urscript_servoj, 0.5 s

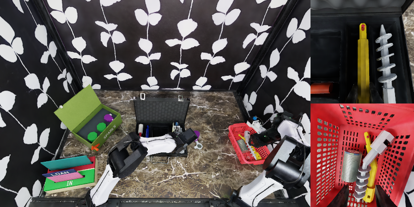R joints -35 100 73 -57 -11 -54, 291 -479 90, 20 10 -97, 30 -95 -3, 39. L joints -58 126 88 -30 -29 -49, 328 -67 30, 58 -3 -82, -4 -100 1, 16. Camera -114 51 893, 64 -1 -77, 0 -100 1
servoj([-0.6180, 1.7512, 1.2817, -0.9971, -0.1959, -0.9348]) # right
rq_move(147) # right
servoj([-1.0204, 2.1956, 1.5435, -0.5210, -0.5096, -0.8633]) # left
rq_move(210) # left

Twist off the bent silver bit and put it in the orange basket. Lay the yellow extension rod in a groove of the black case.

servoj([-0.6189, 1.7153, 1.3798, -1.1138, -0.1913, -0.9304]) # right
rq_move(145) # right
servoj([-1.0230, 2.1858, 1.5288, -0.5151, -0.5426, -0.8734]) # left
rq_move(255) # left
